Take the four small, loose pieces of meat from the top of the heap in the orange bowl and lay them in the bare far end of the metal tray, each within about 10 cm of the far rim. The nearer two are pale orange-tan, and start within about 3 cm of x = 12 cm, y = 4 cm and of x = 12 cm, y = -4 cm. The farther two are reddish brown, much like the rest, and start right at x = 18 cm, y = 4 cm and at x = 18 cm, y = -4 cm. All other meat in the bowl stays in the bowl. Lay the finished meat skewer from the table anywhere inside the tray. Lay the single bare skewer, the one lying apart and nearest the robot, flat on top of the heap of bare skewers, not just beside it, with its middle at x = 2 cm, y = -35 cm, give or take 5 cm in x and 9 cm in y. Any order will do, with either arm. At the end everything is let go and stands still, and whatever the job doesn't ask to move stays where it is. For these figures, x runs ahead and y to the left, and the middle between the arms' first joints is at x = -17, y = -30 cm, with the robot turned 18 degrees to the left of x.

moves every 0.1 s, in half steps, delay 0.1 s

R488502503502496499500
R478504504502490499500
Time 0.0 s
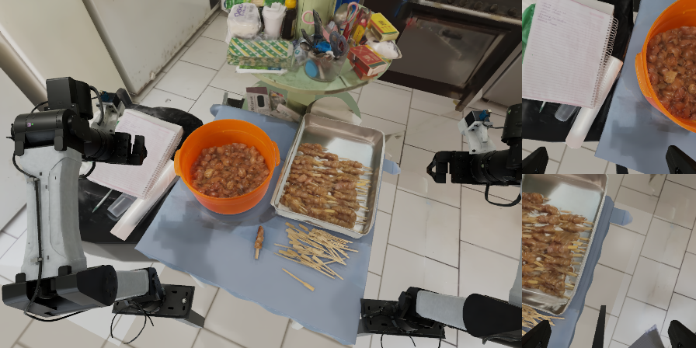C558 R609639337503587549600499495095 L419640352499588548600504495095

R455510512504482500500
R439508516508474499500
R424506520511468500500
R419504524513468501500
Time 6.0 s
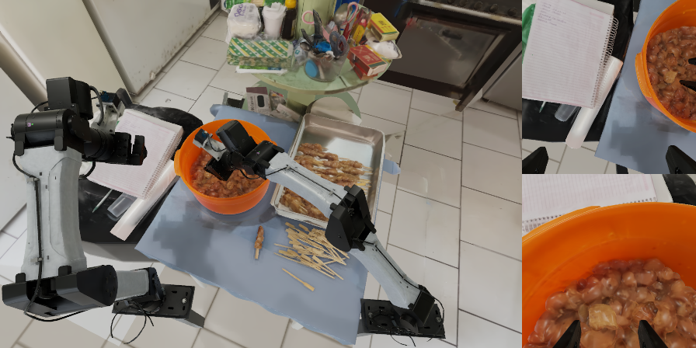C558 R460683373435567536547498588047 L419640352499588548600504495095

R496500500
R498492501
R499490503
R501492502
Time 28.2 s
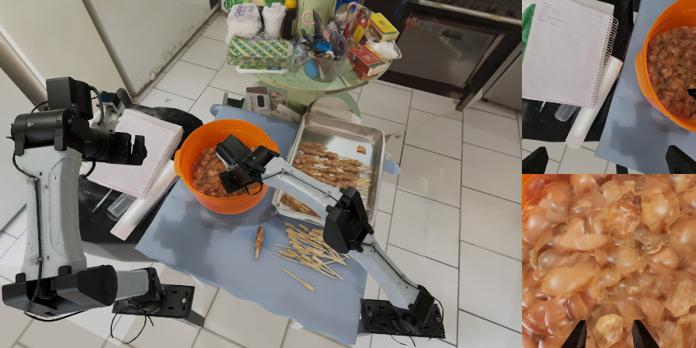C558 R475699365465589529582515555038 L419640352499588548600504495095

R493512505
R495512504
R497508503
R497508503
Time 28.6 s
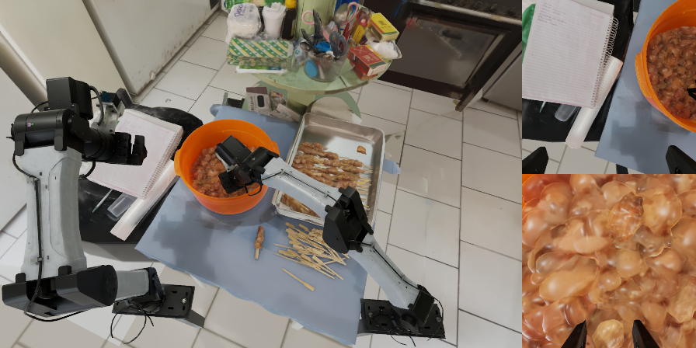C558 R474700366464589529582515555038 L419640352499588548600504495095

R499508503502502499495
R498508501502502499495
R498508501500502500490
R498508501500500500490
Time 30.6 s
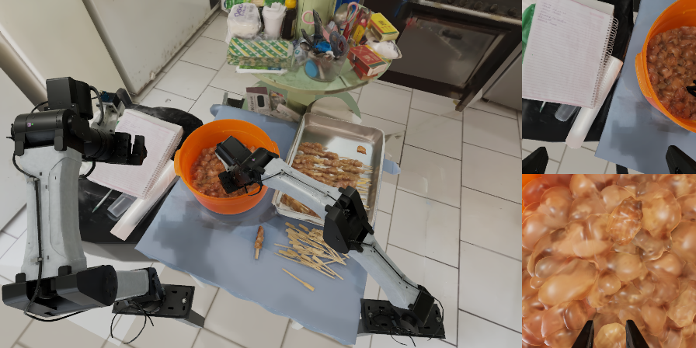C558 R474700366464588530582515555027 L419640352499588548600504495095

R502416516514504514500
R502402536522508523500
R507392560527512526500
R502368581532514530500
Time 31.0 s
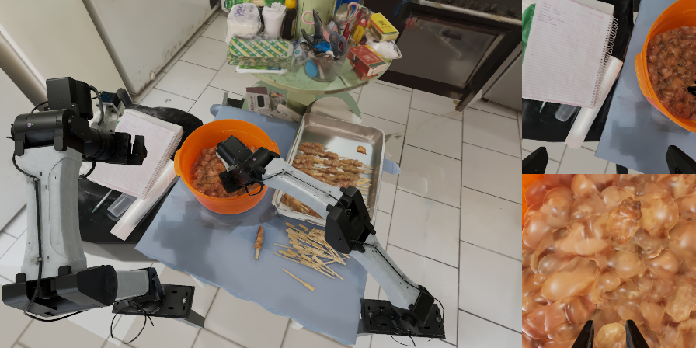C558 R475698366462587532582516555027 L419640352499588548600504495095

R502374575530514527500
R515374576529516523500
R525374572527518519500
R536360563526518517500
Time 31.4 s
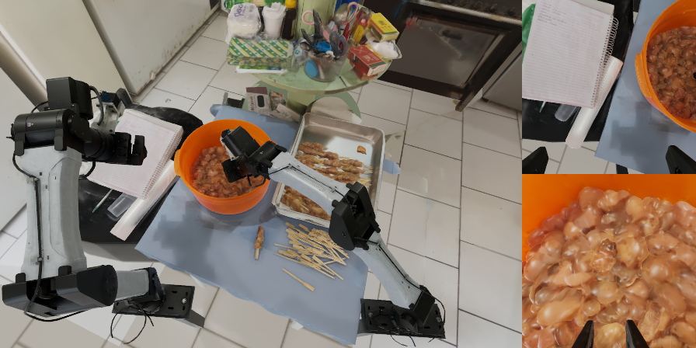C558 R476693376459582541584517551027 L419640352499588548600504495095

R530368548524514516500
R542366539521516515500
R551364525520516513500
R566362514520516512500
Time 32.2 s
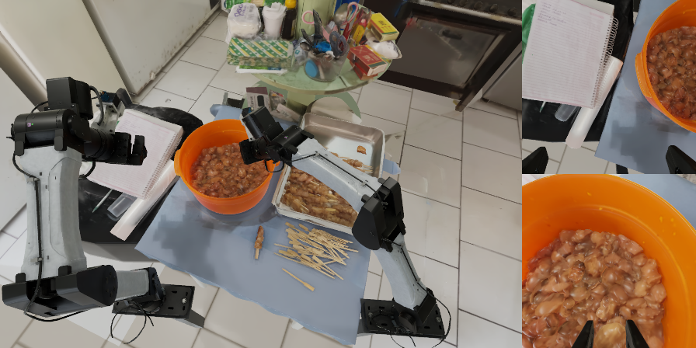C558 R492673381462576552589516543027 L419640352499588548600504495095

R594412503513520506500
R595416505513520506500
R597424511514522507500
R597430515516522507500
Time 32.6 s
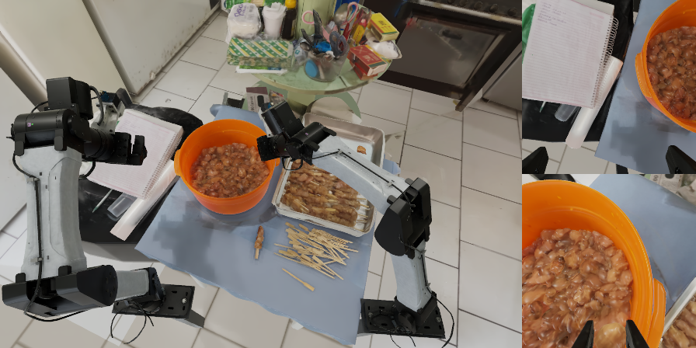C558 R506669380467577555592514536027 L419640352499588548600504495095

R595442518515524505500
R593448523515524505500
R593456527515524505500
R592460530513524506500
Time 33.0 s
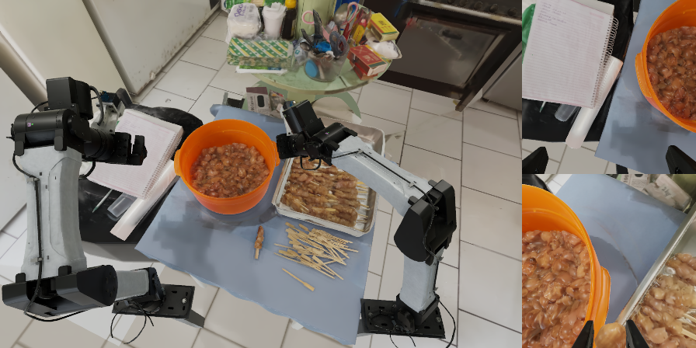C558 R520670381474577558596512527027 L419640352499588548600504495095

R591464533515526505500
R587464534515526505500
R584468533515524505500
R583470536515524505500
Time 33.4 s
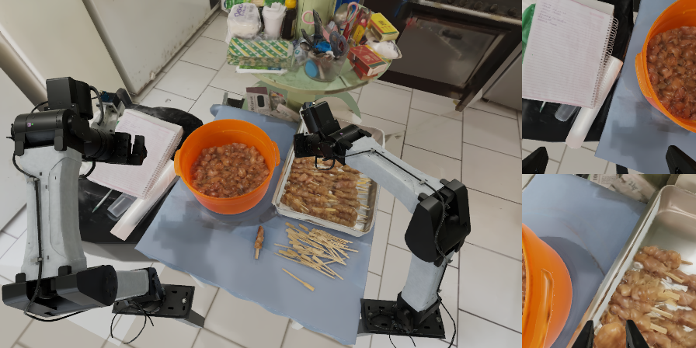C558 R533675385482578560598511516027 L419640352499588548600504495095

R584472537517524504500
R582472538517524504500
R581474541516524502500
R579474542516524502500
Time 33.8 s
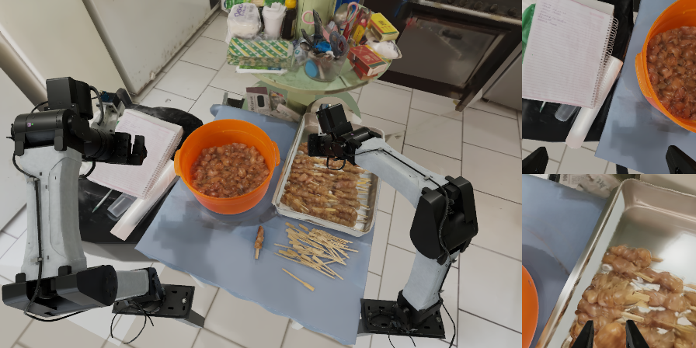C558 R546680390489579561599510506027 L419640352499588548600504495095

R578478544516524502500
R578490544513524501500
R577500547511524500500
R577512547508524499500
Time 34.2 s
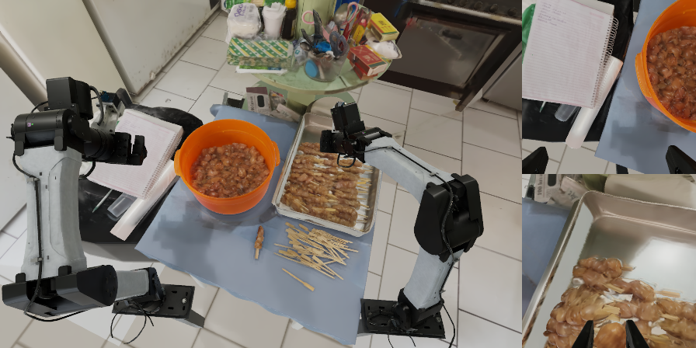C558 R558681395495576564599510496027 L419640352499588548600504495095

R577524547506524498500
R577528547503524497500
R576524549503524497500
R575518552505522496500
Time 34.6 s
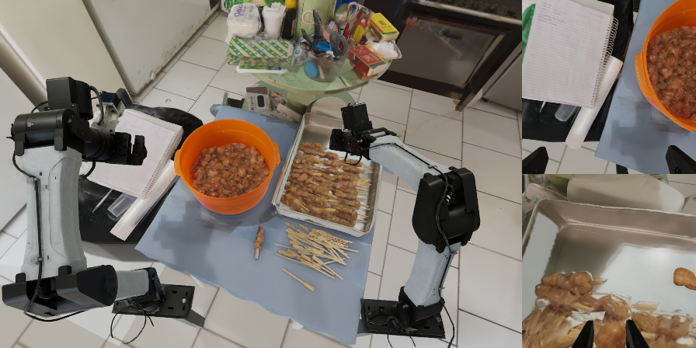C558 R569691400503579562599508485027 L419640352499588548600504495095

R573508559507522495500
R571500564509522496500
R567500566507522495500
R567508564502520495500
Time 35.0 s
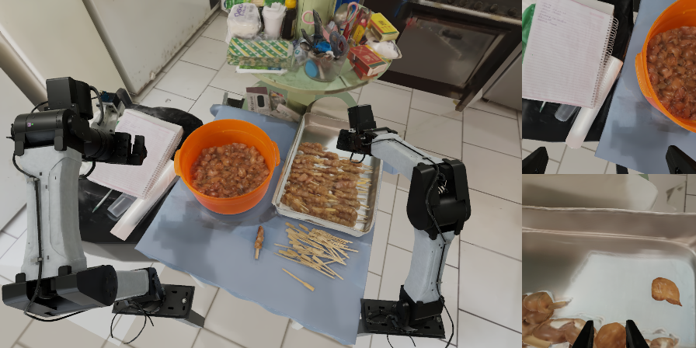C558 R579698407510580559597505477027 L419640352499588548600504495095

R558516554493518494500
R550522538488516492500
R536514520488512492500
R524514506489510494500
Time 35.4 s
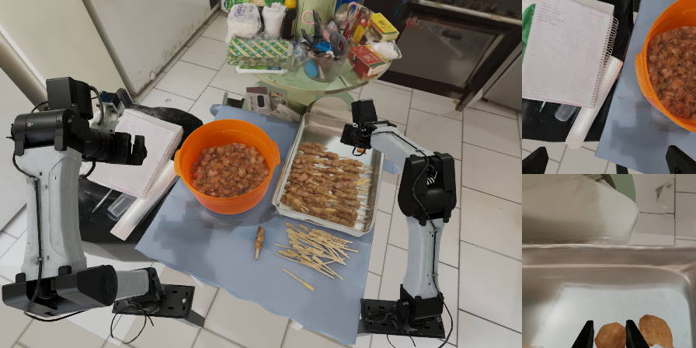C558 R585704415515582555596502471027 L419640352499588548600504495095

R520510501491508495500
R517506504494508496500
R517498506497506497500
R516496507499506498500
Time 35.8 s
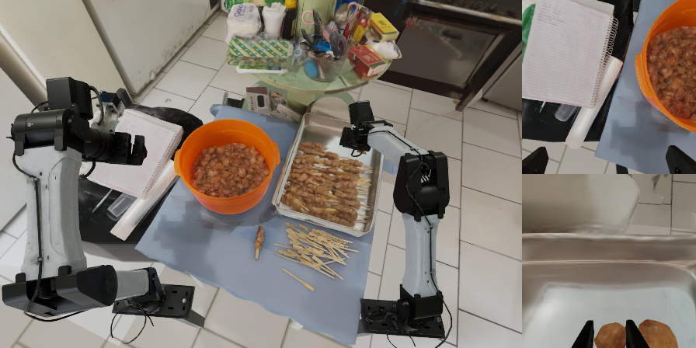C558 R585709414516585550595499470027 L419640352499588548600504495095

R516492509503506497500
R516494509504506499500
R514498509504506499500
R514502509504506499500
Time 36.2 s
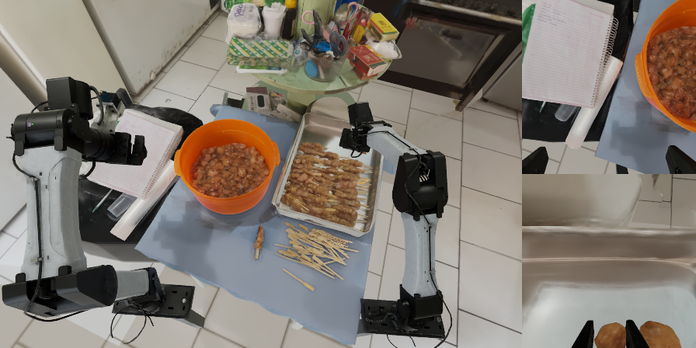C558 R585710414517585550595499470027 L419640352499588548600504495095

R516508507503506497500
R516504507503506497500
R517502504503506497500
R515502505503506497500
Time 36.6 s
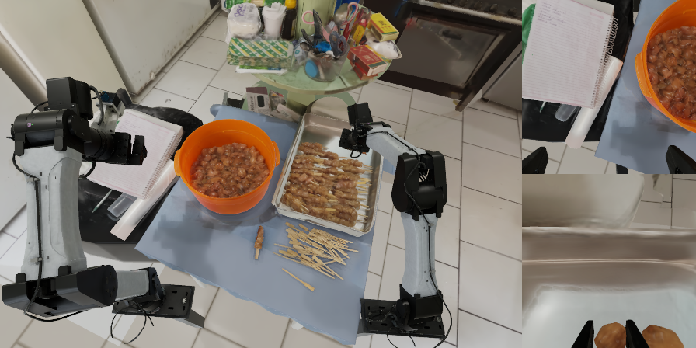C558 R585711414517585550595499470027 L419640352499588548600504495095

R515502505503506497500
R517502504503506497500
R515500505503506497500
R515500505503506497500
R515500505503506497500
R517496504503506497514
R515490505503506497510
R515478505501506497506
R515466505503506497500
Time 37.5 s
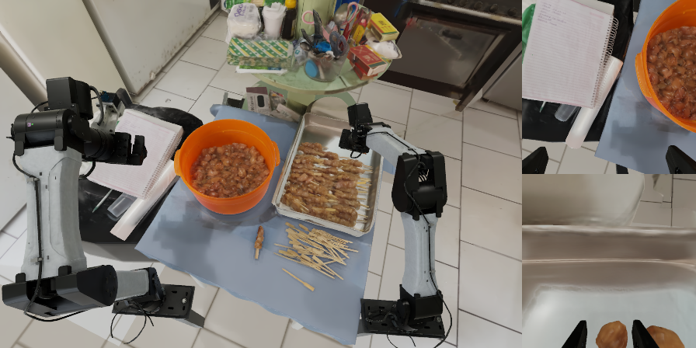C558 R585711414517585550595499470037 L419640352499588548600504495095

R516440507506506498500
R516416509507506497500
R512392497521506498500
R507376484534506499500
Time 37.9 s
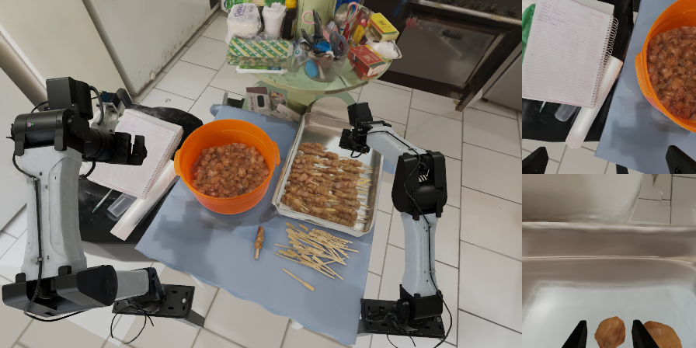C558 R586709413517585549595498470037 L419640352499588548600504495095

R498374462537506500500
R486370465541504501500
R470380469539502500500
R458396465532498500500
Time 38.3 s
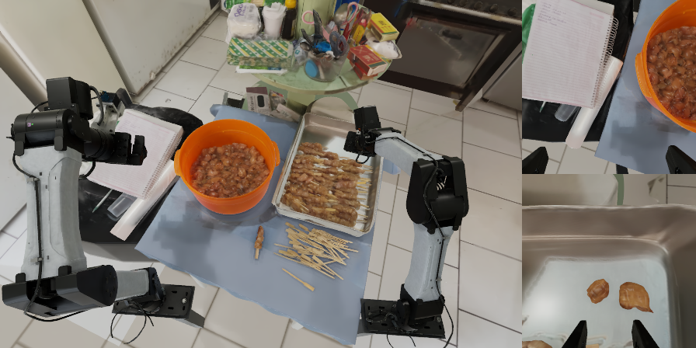C558 R585699403517580557595501470037 L419640352499588548600504495095

R452408467524496501500
R451412468520496501500
R447410474518496501500
R441410476517494500500
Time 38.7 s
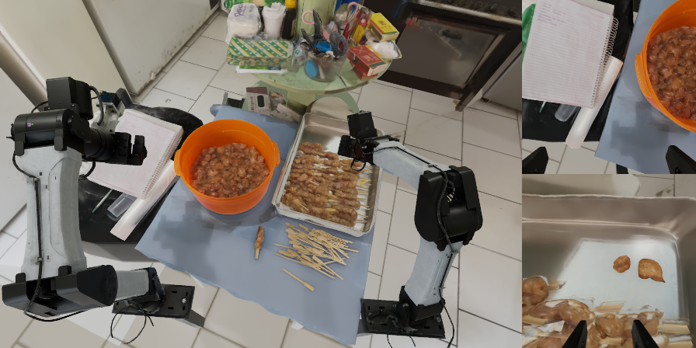C558 R575693397513577562597503476037 L419640352499588548600504495095

R439412481513492499500
R441416481511492500500
R440416485508494499500
R439406492511494500500
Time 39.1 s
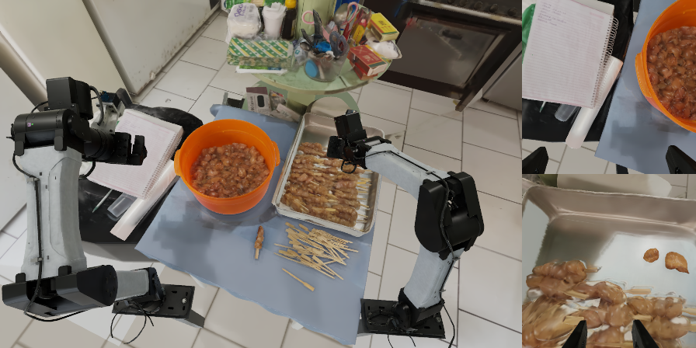C558 R563689393508577563599503485037 L419640352499588548600504495095

R435398498513492501500
R436404497512492502500
R438414495509492501500
R436418496506492500500
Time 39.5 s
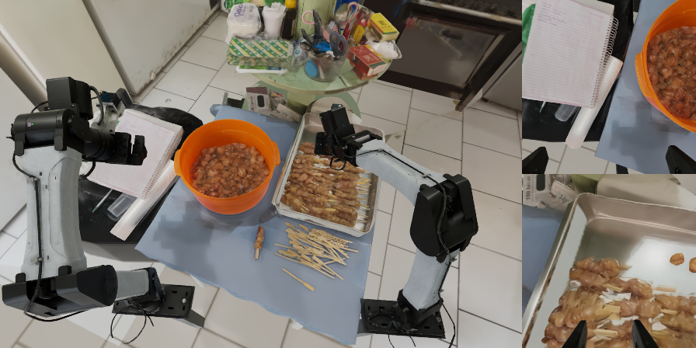C558 R550679392502575566600504493037 L419640352499588548600504495095

R436430496506492500500
R433442494504492499500
R435456489500492496500
R435456489499492496500
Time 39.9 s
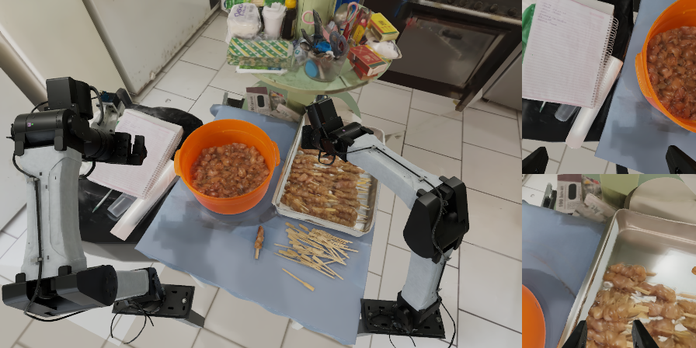C558 R537671392496573568600505501037 L419640352499588548600504495095

R435454487501492497500
R436454485501494497500
R436458480501494497500
R434460479501492497500
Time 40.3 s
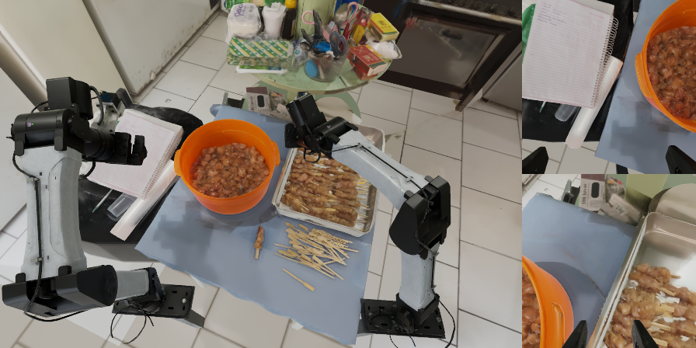C558 R523666390490573567599504509037 L419640352499588548600504495095

R435466477501492497500
R436468476501492497500
R436474476501494497500
R435478477503494497500
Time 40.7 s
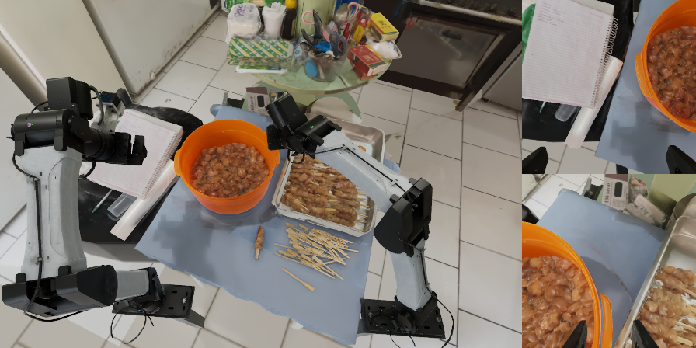C558 R510664386485574566598504518037 L419640352499588548600504495095

R435486477503494497500
R436492476501494497500
R440504479501494497500
R443512482501496497500
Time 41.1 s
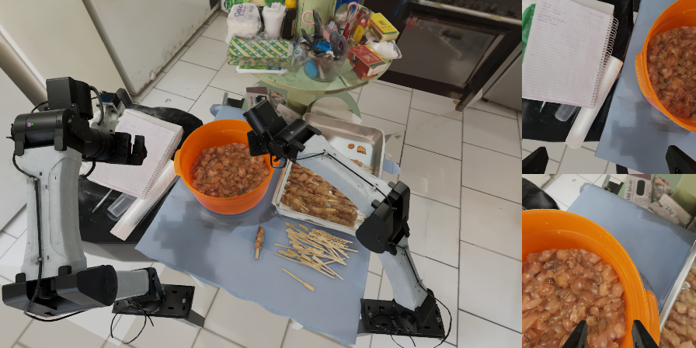C558 R497666382481574564597504525037 L419640352499588548600504495095

R450528488502498495500
R452536493
R461544499503502497500
R467542504
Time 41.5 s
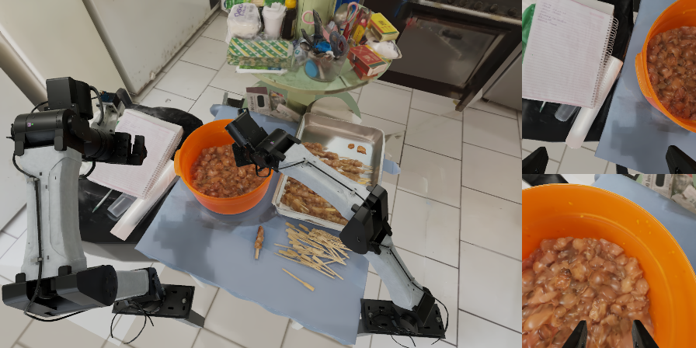C558 R488676378481577561596500529037 L419640352499588548600504495095

R478514511505504502500
R484510515508506503500
R486510514507506501500
R486512514507506501500
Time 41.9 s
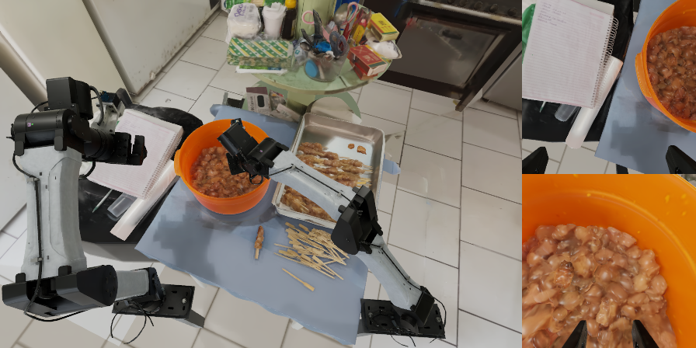C558 R485683379482577561596499529037 L419640352499588548600504495095

R489508511505506502500
R491502510505506502500
R492492512508506503500
R492486512508506503500
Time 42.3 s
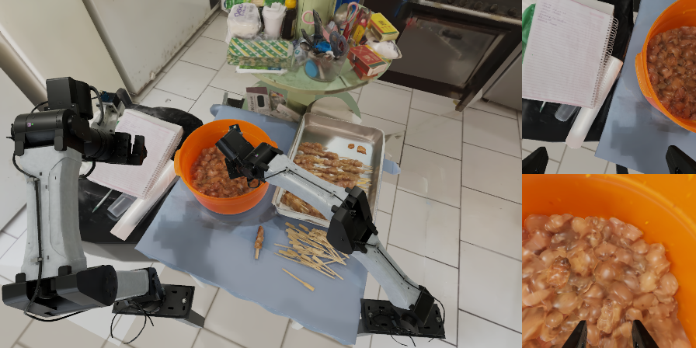C558 R484689379484579559596498529037 L419640352499588548600504495095

R492488512508506503500
R494488511508506503500
R497490510505506502500
R497490510505506502500
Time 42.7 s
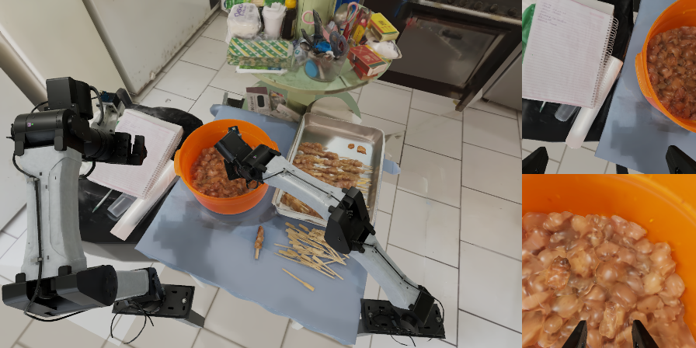C558 R483691379484579559596498529037 L419640352499588548600504495095

R497492510505504502500
R499488509505504502500
R499482509507504501500
R499482507507504501500
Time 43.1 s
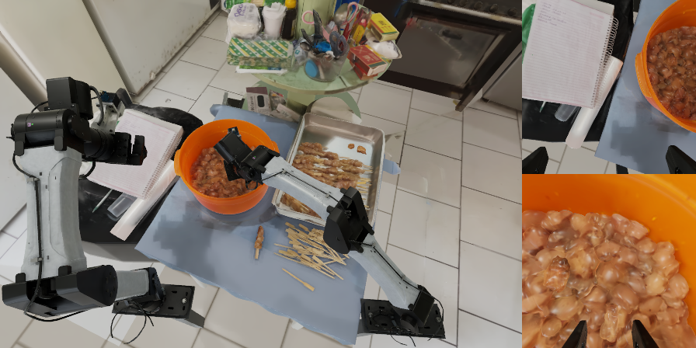C558 R483692379484579559596498529037 L419640352499588548600504495095

R500482506505504502500
R500482506505504502500
R500484506505504502500
R500484506505504502500
R500484506505504502500
R500486504
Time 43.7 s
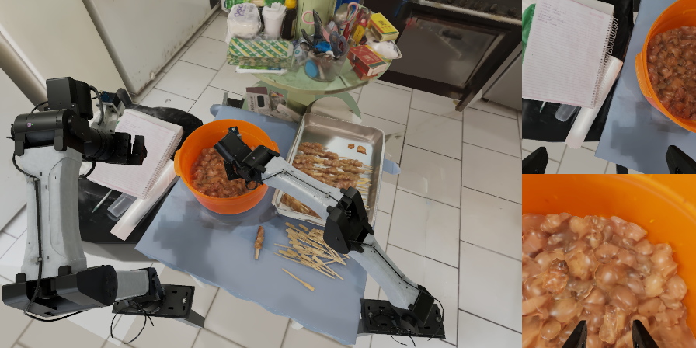C558 R483692380485578560596497528037 L419640352499588548600504495095

R499486503
R496488501
R498488501
R498492501
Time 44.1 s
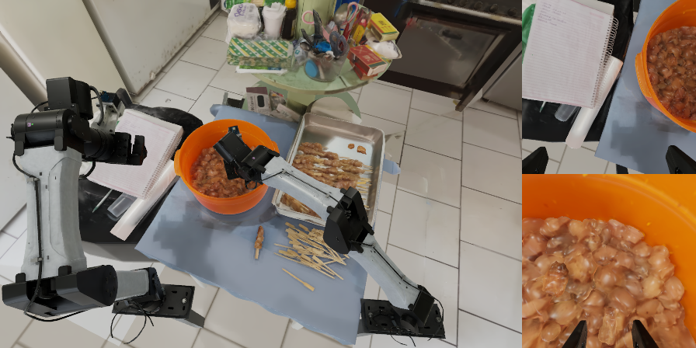C558 R482691380485577562596498527037 L419640352499588548600504495095

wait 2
R503518497495500498500
R505536496490500497500
R504540494490500497500
R504552494490500496500
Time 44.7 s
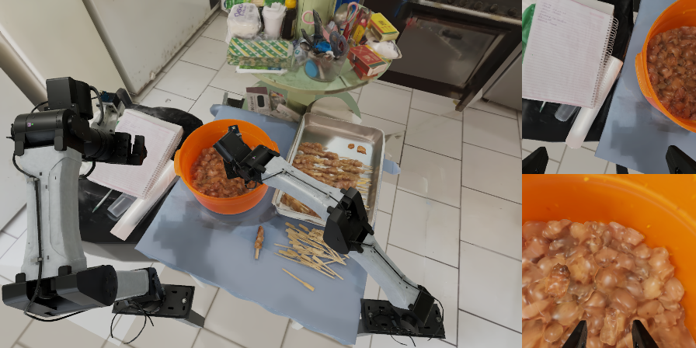C558 R482691380485577562597498526037 L419640352499588548600504495095

R504560494490498496500
R504568494488498496500
R506570493488498496500
R503562492488498496500
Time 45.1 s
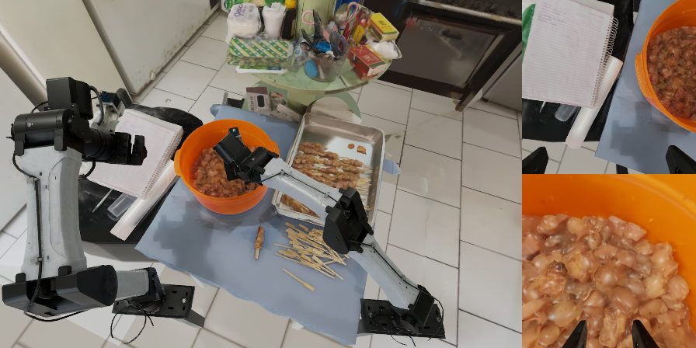C558 R483694380485578561597498526037 L419640352499588548600504495095

R501552493490498497500
R502550495490498497500
R502552495492498497500
R504558494490498497500
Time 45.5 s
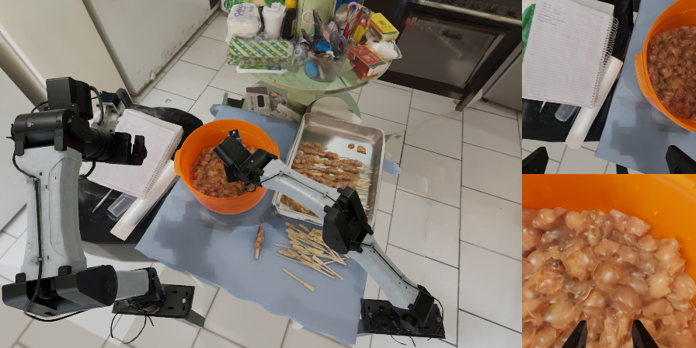C558 R482696380485578560597498526037 L419640352499588548600504495095

R505558491490498496500
R506550493492498497500
R502542495492498497500
R504540494492498497495
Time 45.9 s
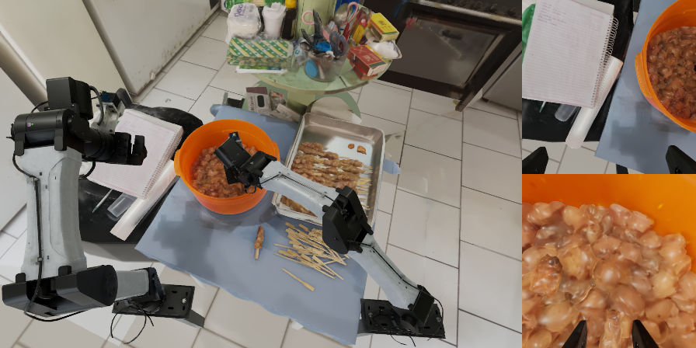C558 R482699380486579560597498526037 L419640352499588548600504495095

R505532496493498499495
R505532496493498499490
R504532494492498497490
R501522493495498498490
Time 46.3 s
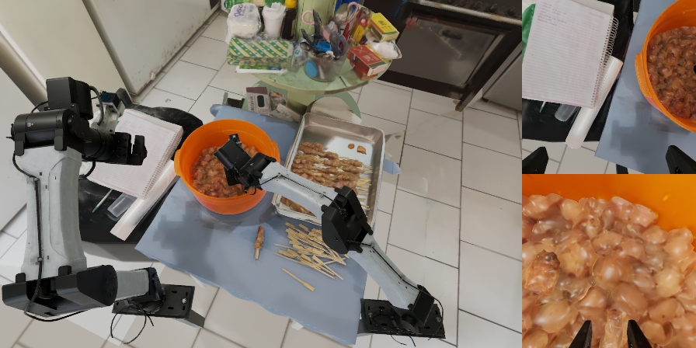C558 R482701379485580559596498527025 L419640352499588548600504495095

R502514495495498498490
R503514497497500497490
R505514496497500497491
R507512497498500494492
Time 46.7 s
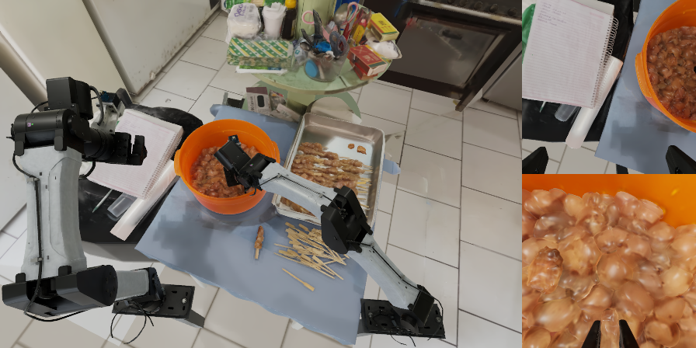C558 R481701379484580558596500528016 L419640352499588548600504495095

R507512497498500494495
R507512497498500494495
R507512497499500496505
R507512497
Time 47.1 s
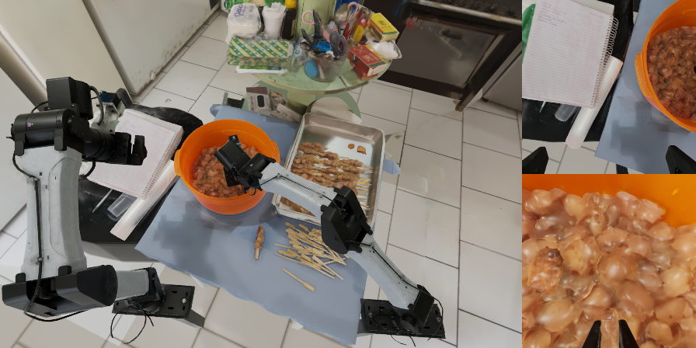C558 R481702379484580558596500528015 L419640352499588548600504495095

R507512497
R507512497
R507512497
R507512497
R507512497
R507512497
R507500497
R507488497
R506464498
R506440498502500499500
R491416504510498509500
R475390512521496520500
R463366526528492527500
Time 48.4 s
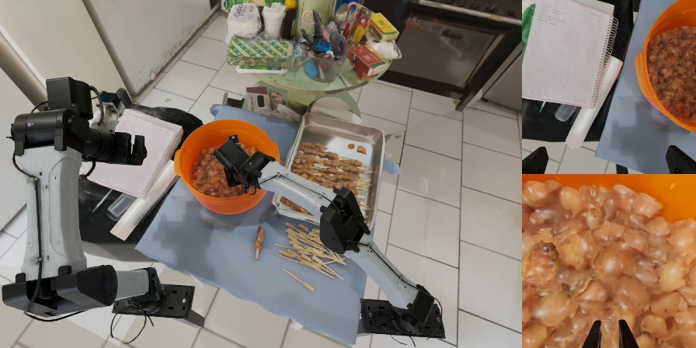C558 R482701378486582556596497528015 L419640352499588548600504495095

R455342538536492535500
R460346533533492534500
R465354525530494531500
R483344528529496529500
